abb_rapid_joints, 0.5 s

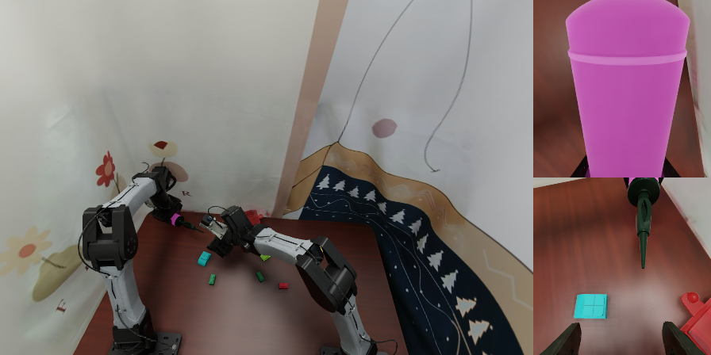R joints 52 121 86 -8 -16 -14, 314 162 99, 22 73 -65, 96 -29 -1, 65. L joints 7 118 95 -63 1 -62, 408 357 75, 8 -1 -100, 93 -36 8, 43. Camera -94 -54 865, 69 5 -72, 7 -100 1
T_ROB_R: MoveAbsJ [51.8,120.9,86.5,-8.2,-16.1,-14.0], vmax, fine, tool0;
T_ROB_R: g_MoveTo 65.0;
T_ROB_L: MoveAbsJ [7.2,117.6,95.0,-62.9,1.4,-61.7], vmax, fine, tool0;
T_ROB_L: g_MoveTo 43.2;

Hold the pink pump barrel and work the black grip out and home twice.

T_ROB_R: MoveAbsJ [48.5,120.6,92.5,-30.3,-22.3,-31.3], vmax, fine, tool0;
T_ROB_R: g_MoveTo 65.7;
T_ROB_L: MoveAbsJ [11.4,124.4,94.6,-52.8,5.4,-57.8], vmax, fine, tool0;
T_ROB_L: g_MoveTo 29.9;
